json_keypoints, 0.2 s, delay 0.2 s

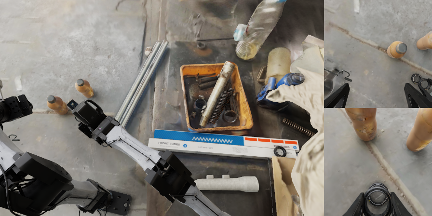R 270 379 56, 28 63 -73, 92 -40 0, 40. L 205 557 208, 39 27 -88, 59 -81 1, 85. Camera 49 16 820, 41 9 -91, 23 -97 0
{"right": {"points": [236.7, 303.6, 143.3, 242.6, 391.2, 56.2, 297.5, 367.0, 56.2]}, "left": {"points": [157.9, 524.0, 313.4, 235.7, 514.4, 208.5, 173.7, 599.1, 207.3]}}

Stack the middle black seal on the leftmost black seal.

{"right": {"points": [240.4, 312.6, 110.5, 250.1, 394.8, 20.2, 294.7, 375.1, 20.3]}, "left": {"points": [158.0, 524.1, 313.4, 235.6, 514.5, 208.4, 173.7, 599.0, 207.2]}}
